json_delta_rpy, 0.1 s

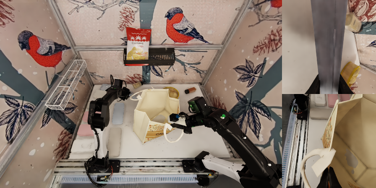R 151 -109 278, 10 69 -72, 99 -3 11, 4. L 531 166 95, 50 -44 -74, 59 -46 67, 27. Camera -124 58 887, 64 1 -77, 0 -100 -1

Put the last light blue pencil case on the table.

{"right": {"position": {"x": -0.9, "y": -0.4, "z": -0.4}, "rotation": {"roll": 0.0, "pitch": 0.1, "yaw": 0.2}, "grip": 0.00}, "left": {"position": {"x": 0.5, "y": -3.1, "z": -9.1}, "rotation": {"roll": -0.1, "pitch": 0.4, "yaw": 0.0}, "grip": 0.23}}
